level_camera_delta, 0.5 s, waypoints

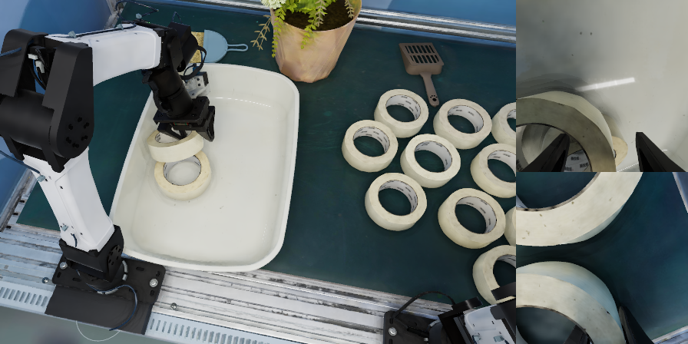R 511 730 144, 17 96 22, 79 0 -62, 24. L -131 685 455, 25 96 -14, 94 -27 -20, 63. Camera 746, 0 88 47, 100 0 0

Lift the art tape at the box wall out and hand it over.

R500501500501500501476 L501497503506500500499
